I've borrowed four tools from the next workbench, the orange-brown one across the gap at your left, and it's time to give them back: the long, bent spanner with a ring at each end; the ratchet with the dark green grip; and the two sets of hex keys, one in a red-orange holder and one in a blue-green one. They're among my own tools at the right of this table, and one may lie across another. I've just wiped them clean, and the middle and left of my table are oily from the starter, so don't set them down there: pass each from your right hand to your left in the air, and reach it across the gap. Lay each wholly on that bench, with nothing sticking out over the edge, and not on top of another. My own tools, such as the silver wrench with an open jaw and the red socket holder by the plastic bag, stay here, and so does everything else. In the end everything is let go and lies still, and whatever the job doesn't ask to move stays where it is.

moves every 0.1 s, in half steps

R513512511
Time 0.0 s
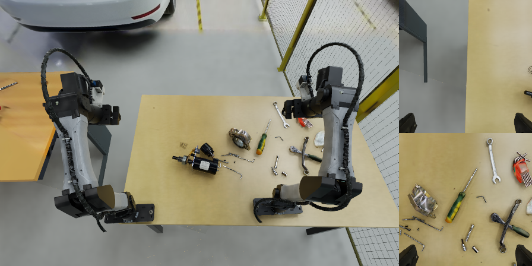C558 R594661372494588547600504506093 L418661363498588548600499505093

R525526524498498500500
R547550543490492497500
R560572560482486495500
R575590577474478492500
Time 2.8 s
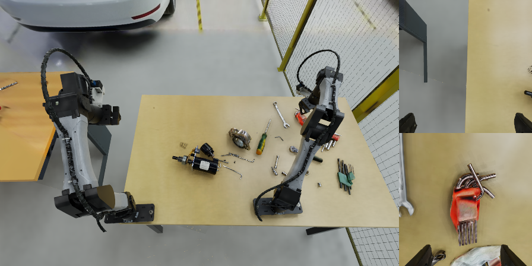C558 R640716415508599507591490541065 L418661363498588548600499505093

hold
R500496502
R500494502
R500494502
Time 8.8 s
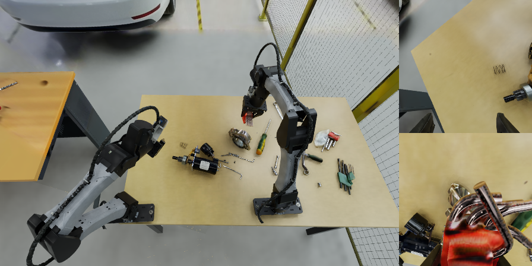C558 R555701393476597493596523486045 L463681357521564574579534448060

R329454473506554526490 L559490512534520508500
R327456475508554527490 L555488512528514504500
R329456475506554526490 L549490511522506499500
R327454479506554528490 L539490513516500497500
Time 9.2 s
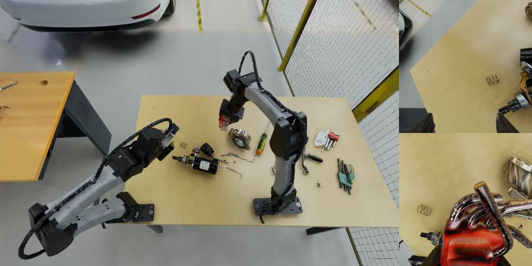C558 R528699385469595497590529467045 L472682357527558577571542444060

R327450483508554531490 L531490510512496497500
R329448485508550529490 L515490511510494497500
R326448487508546527490 L505486508508494495500
R340450498511538523490 L499488510506494494500
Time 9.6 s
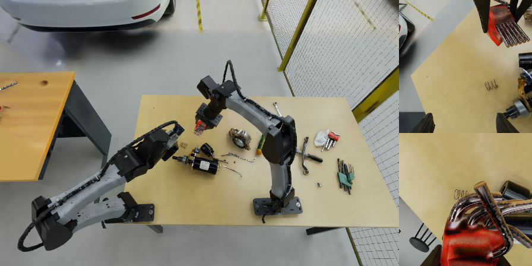C558 R502695377461592503580536451045 L475682357527555579570544445060

R355462505511530519490 L499490508504494494500
R393476511507522512490 L500490506504494494500
R421478515507518509490 L500492506504494496500
R457478519508514507490 L500494504
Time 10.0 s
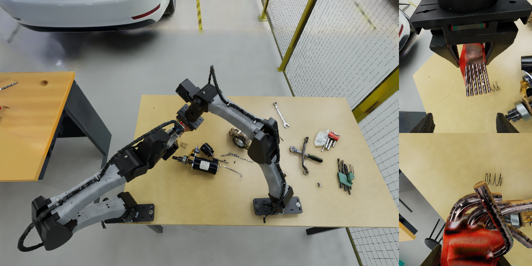C558 R485695375458590507574539445045 L475681358526554580572544447060

R479476517510510507490 L502496502
R491476515510506507490
R491476515510504507490
R491476515510502507490
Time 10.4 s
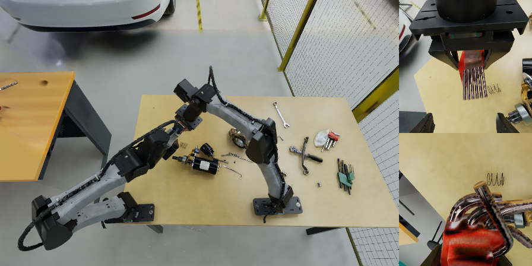C558 R484695375459591508573538443045 L475681358526553581573544448060

R489476515510502507490
R489476513509500509490
R489478511507500509490
R491482509506500506490
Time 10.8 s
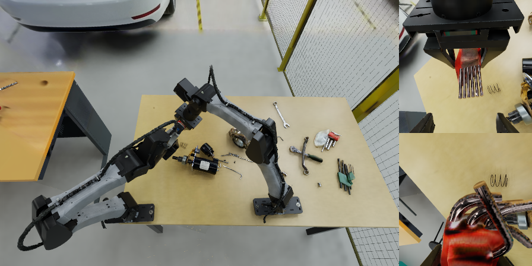C558 R484694376458590510572540443045 L475681358526553581573544448060

R494484506506500504490
R496486506
R498492502
R500494500
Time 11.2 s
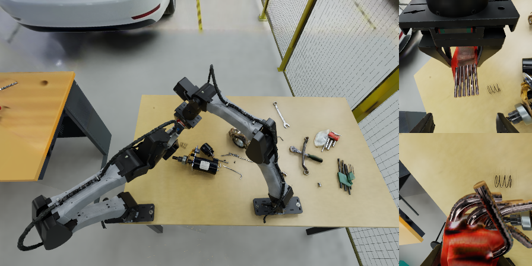C558 R483693377457589511571542444045 L475681358526553581573544448060

R500494498
R500496498
R500494498
R500496498
R500496498
R500496498
R500496498
R500496498
R500496498
R500496498 L505514516
R502496498 L508526535
L513536547
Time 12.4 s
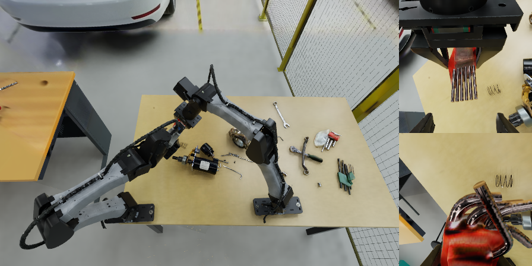C558 R483692377456589512571543444045 L476684360525554580573544448060

L515534551500502496500
L517520543502504494494
R500506500 L518504535507506492494
R500506500 L514498527507506492500
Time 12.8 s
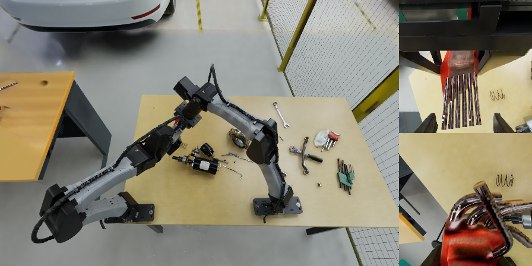C558 R483691377456589512571543444045 L477689366524555580573544447054

R500506500 L511500521504504494500
R500506500 L507500514
R500506500 L503500508
R500506500 L502498506
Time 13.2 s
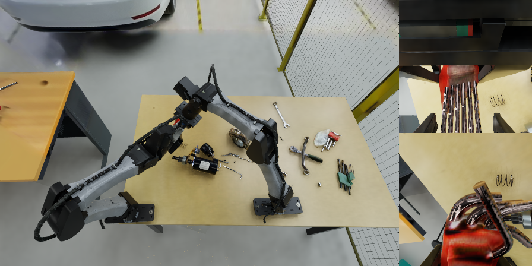C558 R483691377456589512571543444045 L478689368526554580573544447054

R500506500 L500500504
R500506500 L500500504
R500506500 L500500504
R500506500
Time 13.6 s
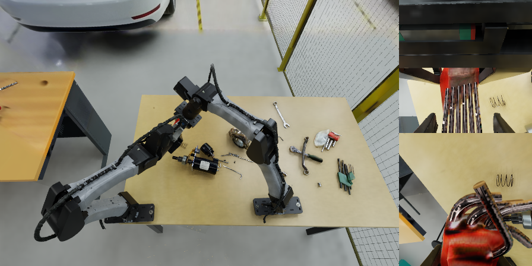C558 R483691377456589512571543444045 L478689368526553580573543447054

R500506500
R500506500
R500506500
R500506500
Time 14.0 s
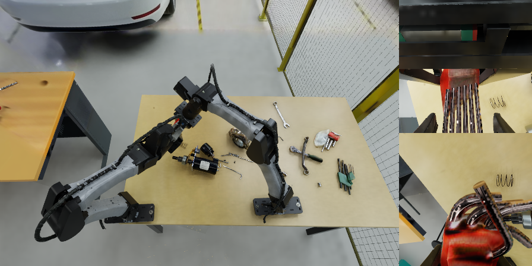C558 R483691377456589512571543444045 L478689369527553580573543447054

R500506500
R500506500
R500504500 L500500500500500500460
R500504500 L500500500500500500460
R500504500 L502500500500500500465
